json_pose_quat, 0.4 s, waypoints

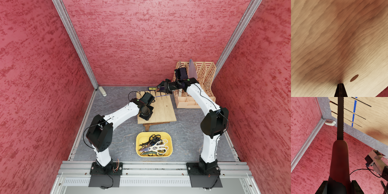R 449 -28 276, 23 83 -51, -86 -7 -51, 29. L 323 28 134, 27 -32 -91, 77 -49 40, 0. Camera -121 62 885, 63 0 -77, 0 -100 0
{"right": {"position": [0.449, -0.028, 0.276], "rotation": [0.468, -0.715, 0.493, 0.163], "gripper": 0.029}, "left": {"position": [0.323, 0.028, 0.134], "rotation": [0.210, 0.862, 0.460, 0.046], "gripper": 0.000}}

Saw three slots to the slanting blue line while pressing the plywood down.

{"right": {"position": [0.448, -0.031, 0.274], "rotation": [0.468, -0.713, 0.493, 0.174], "gripper": 0.000}, "left": {"position": [0.320, 0.030, 0.122], "rotation": [0.196, 0.865, 0.460, 0.040]}}
